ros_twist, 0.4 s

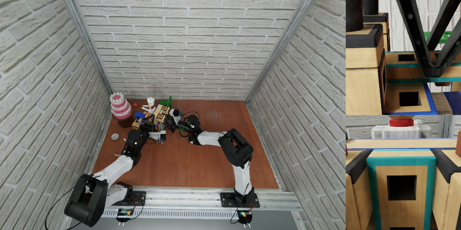R 393 120 199, 35 94 4, 94 -35 -1, 31. L 358 177 224, 93 -36 -4, -3 5 -100, 87. Camera -115 67 889, 62 0 -79, 1 -100 1

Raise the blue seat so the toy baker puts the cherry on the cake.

right_twist: {linear: {x: -0.001, y: 0.001, z: 0.000}, angular: {x: -0.01, y: 0.00, z: 0.00}}
right_gripper: {position: 0.000}
left_twist: {linear: {x: 0.021, y: -0.007, z: -0.002}, angular: {x: 0.00, y: 0.00, z: 0.01}}
left_gripper: {position: 0.087}
